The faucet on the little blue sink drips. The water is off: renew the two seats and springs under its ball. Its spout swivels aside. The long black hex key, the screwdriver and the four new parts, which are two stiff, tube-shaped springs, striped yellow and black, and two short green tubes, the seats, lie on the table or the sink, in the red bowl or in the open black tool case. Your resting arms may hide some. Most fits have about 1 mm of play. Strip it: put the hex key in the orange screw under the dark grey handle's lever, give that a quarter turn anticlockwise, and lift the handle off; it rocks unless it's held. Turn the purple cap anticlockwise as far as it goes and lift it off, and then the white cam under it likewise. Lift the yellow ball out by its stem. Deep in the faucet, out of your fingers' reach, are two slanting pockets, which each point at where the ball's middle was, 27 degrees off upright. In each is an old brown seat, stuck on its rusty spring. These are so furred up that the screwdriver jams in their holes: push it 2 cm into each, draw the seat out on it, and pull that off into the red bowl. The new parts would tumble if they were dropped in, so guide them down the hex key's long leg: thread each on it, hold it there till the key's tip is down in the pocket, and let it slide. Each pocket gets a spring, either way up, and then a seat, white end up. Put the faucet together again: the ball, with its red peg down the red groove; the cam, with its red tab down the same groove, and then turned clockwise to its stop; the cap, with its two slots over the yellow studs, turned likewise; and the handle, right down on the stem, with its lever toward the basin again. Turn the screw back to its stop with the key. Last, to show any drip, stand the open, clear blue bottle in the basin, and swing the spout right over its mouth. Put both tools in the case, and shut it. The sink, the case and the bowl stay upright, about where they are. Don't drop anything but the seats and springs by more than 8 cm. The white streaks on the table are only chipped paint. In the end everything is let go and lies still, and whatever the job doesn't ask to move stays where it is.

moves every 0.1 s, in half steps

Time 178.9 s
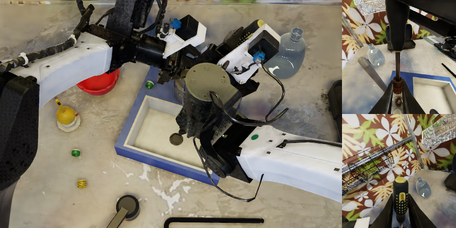C561 R538609348549502587577546456027 L525637352595528487483509402017

hold
hold
hold
hold
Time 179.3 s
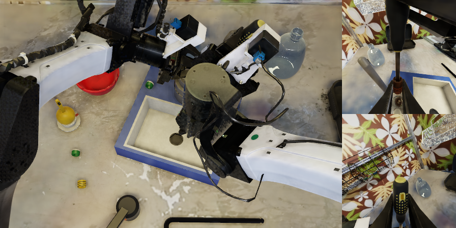C561 R538609348549502587577546456027 L525637352595529486483509402017

hold
R504492499 L497500503
R508486498 L493502506499498498490
R510478497 L491504505
R513472494 L491506505
